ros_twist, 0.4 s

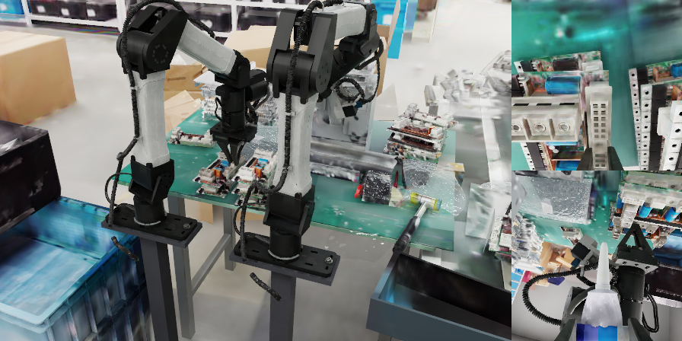R 295 -86 245, 15 69 -71, -98 0 -21, 37. L 258 66 65, 1 1 -100, -8 -100 -1, 10. Camera -725 -368 638, 81 31 -49, 36 -93 0

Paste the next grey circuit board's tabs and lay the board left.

right_twist: {linear: {x: 0.000, y: 0.000, z: 0.000}, angular: {x: 0.00, y: 0.00, z: 0.00}}
right_gripper: {position: 0.035}
left_twist: {linear: {x: 0.023, y: -0.009, z: 0.134}, angular: {x: -0.03, y: -0.11, z: -0.02}}
left_gripper: {position: 0.000}
